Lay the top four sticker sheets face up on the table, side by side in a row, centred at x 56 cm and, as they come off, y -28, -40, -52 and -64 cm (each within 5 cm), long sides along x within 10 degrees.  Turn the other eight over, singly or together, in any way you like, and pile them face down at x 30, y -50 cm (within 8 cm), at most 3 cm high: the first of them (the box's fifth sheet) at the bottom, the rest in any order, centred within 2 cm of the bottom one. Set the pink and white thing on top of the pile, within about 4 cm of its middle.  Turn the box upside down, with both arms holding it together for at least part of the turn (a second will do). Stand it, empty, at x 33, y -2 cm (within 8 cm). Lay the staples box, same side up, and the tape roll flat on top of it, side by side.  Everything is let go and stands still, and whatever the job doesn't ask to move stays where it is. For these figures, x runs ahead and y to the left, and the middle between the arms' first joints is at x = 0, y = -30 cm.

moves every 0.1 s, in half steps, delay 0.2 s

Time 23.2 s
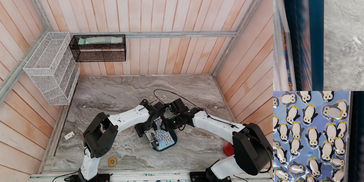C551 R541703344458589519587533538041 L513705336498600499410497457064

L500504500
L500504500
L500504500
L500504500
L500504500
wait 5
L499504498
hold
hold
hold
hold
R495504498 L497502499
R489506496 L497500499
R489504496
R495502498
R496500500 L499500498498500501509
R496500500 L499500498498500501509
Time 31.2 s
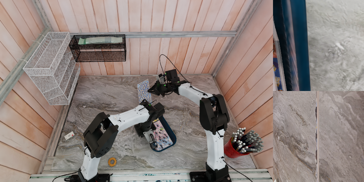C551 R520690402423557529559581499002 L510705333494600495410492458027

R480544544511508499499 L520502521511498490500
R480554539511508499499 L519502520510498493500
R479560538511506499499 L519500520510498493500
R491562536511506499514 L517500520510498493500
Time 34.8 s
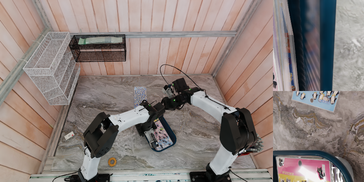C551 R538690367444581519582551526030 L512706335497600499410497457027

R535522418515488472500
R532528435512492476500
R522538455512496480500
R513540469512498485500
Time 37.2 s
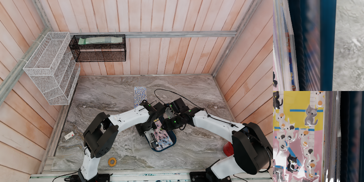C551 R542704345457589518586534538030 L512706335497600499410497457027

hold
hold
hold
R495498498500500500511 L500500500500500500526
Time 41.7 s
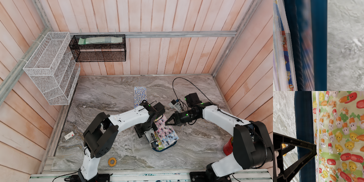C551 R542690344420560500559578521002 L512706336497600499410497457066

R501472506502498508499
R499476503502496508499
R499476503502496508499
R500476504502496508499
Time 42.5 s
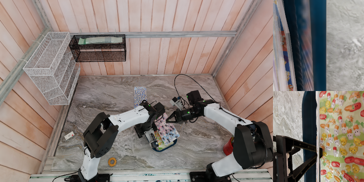C551 R543687346419558501557579522002 L512706335497600499410497457066

hold
hold
hold
hold
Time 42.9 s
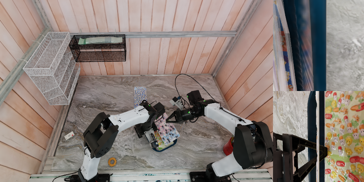C551 R542686345417556500555580523002 L512706335497600499410497457066

hold
R500500522499506498499 L502500499
R500500545499510498499 L500498500
R502502571499516498499 L500498500
R504506588497522499499 L500496500
R506508591499524498499 L501496497
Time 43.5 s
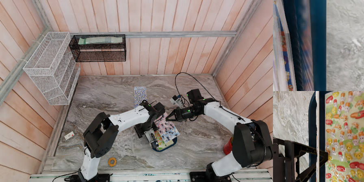C551 R542685349417556502555581522002 L512706335497600499410497457066

R506506596498524496499 L499494498
R507506597500524496499 L499492498
R508508604500526496499 L497492499
R509510576499522494499 L497492499
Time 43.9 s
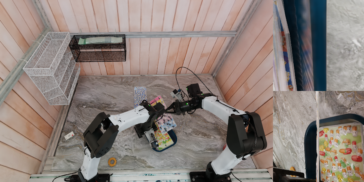C551 R542685362417555509556582516002 L512706335497600499410497457066

R510512578499522494499 L498488501
R509512585499522494499 L500484500
R509512603499524494499 L500482500
R509514580499522494499 L501482502
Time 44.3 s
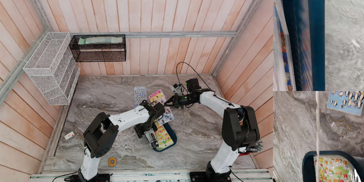C551 R543685373418555515557582511002 L512706335497600498410496457066

R510516578499522494499 L499486503
R510516582500522496499 L500488504
R511516602502524495499 L503490505
R513528605504524494499 L503490505504500498478
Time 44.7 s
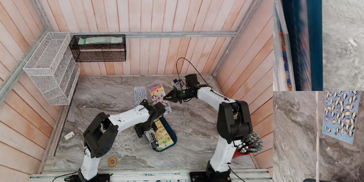C551 R543685385419555521557582506002 L512705335497600498410496457066

R510540600504522494499 L502494504504500498478
R510544587504520496499 L499494503504500498488
R508558579504516496499 L499498503504500498481
R510568573506514495499 L500502504504500498481
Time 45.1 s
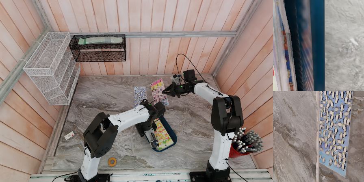C551 R543689399421555527558582502002 L512705335497600498410496457045

R509558563506512495499 L500504504504500498490
R509568554506510495499 L499508503
R508574547506508495499 L498512501
R507558541507508496499 L497512499
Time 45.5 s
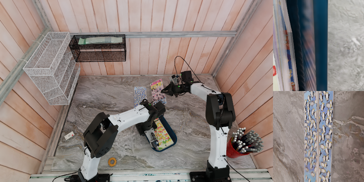C551 R544698407422555529558581500002 L513705335498600498410497457027

R517558529506508495514 L496510500
R527554522506506495505 L496510500
R530556519506506495500 L496508500
R527568513502506495500 L496506500
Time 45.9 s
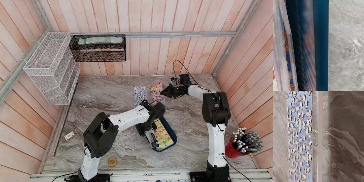C551 R544707410422555530558581500007 L513706335498600498410497457027

R516568505500504496505 L496504502
R508566498497504495505 L496504500
R505556493496502496514
R506542490495502494513
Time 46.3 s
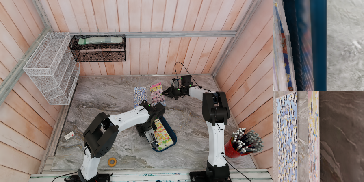C551 R548712412423555532558581500005 L513707335498600498410497457027

R519524488496502493515
R531512486495502494509 L499496503
R533488472494500488509 L502494504
R528460457495498485505 L501492502
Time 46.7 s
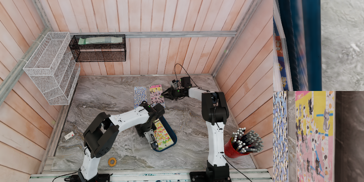C551 R548715412423556531559581499024 L512708335497600498410497457027

R516446456499496485500 L499492503
R508422453506494481500 L499492503
R502418452509492478500 L499494503
R502426441505492475500
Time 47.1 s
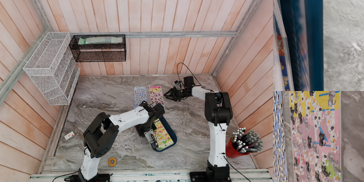C551 R552711407425559528561579497030 L512707335498600499410497457027

R501454453503494479500
R494468440503492476500
R492476426503490471500
R492472414504488469500
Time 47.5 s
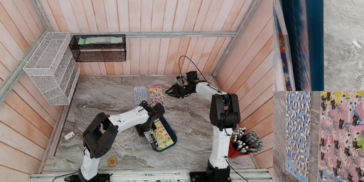C551 R553697402427563528566575504030 L512707335498600499410498457027

R491468411510486466500
R492476408513486464500
R496492403511486463500
R497504401508488462500
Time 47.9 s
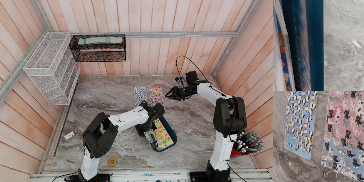C551 R551692390433570525573567511030 L512707335498600499410498457027

R499506404508488462500
R500506403508488462500
R504506433508492471500
R505506435508492471500
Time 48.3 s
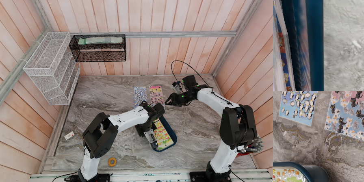C551 R548690375441577522580556520030 L512707335498600499410498457026

R504510428510492470500
R500510415509490469500
R493518411511488470500
R495528420512490471500
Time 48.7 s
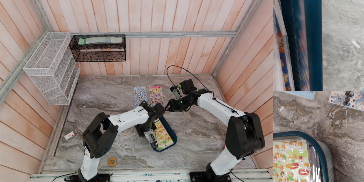C551 R546690364447583520584547527030 L512707335498600499410497457026

R500538437512494474500
R498544456511498481500
R496540475512500487500
R497532486511502490500
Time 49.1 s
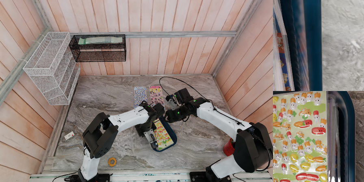C551 R543693350454587518585537536030 L512707335497600499410497457026

R496530496510504493500
R496526502511506495500
R496530502509506495500
R501524502507506496500
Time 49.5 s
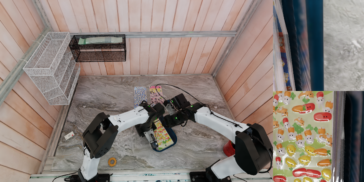C551 R541698346456588517585534539030 L512707335498600499410498457026

R501522502506506495500
R504524498504506494500
R504530494503506492500
R507534492500506491500
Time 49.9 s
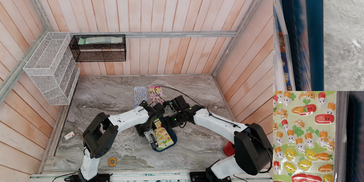C551 R540700346456588519585534540030 L512707335498600499410498457026

R507536492500506491500
R508532494500506491500
R507528496501506493500
R507522496501506493500
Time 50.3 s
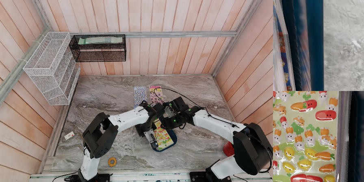C551 R540702345456588518585534540030 L512707335498600499410498457026

R508522498501506493500
R508522498501506493500
R508520498501504493500
R508518498501504493500
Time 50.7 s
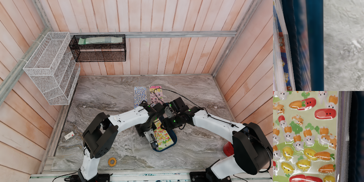C551 R540702345456588518585534540030 L512707335498600499410498457026

R504510500502504495500
R503504501
hold
hold
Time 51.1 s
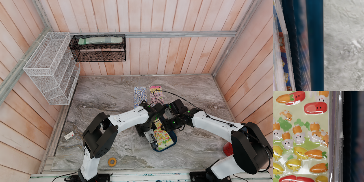C551 R541705344459589519587532538030 L512707335498600499410498457026

hold
hold
hold
R496498497500498500513 L500500500498500501534
R494498496500500500513 L500500500498500501534
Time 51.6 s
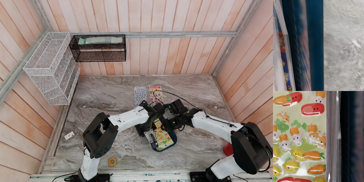C551 R541705345460589520587531538030 L512707335498600499410498457026

R490500494500498500507 L499502498498500501518
R491500496 L498504496
R494500496 L498506496
R496498500 L498508496
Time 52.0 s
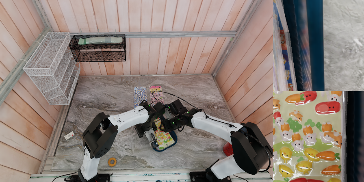C551 R540705344460589520587531538042 L513706336498600500410498457060

L498508496
L498508496
L498506496
L498506496
L498506496
L498506496
L496506497
L497504499
L499504498
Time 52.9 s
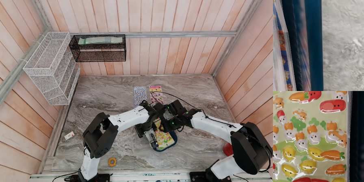C551 R540705344460589520587531538042 L512706335498600499410498457060

hold
hold
hold
hold
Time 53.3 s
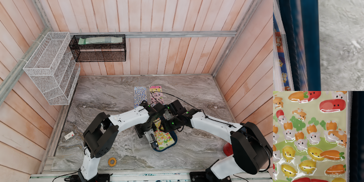C551 R540705344460590519587531538042 L512707335497600499410497457060

R496500500
R491504500
R493502499
R496502500
L500500500500500500516
R499498503 L500500500500500500516
R498498501 L504498503502500499508
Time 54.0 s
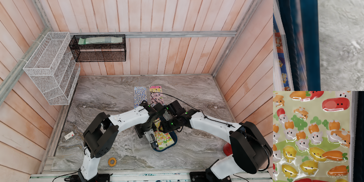C551 R539706343460590519587531538042 L512707335497600498410497457063

R499500498499498503500 L507500505
R496490497498498505500 L511500508
R493480495497496508500 L509502509
R496468497491498522490 L508502507
R501458502485498537490 L507504505
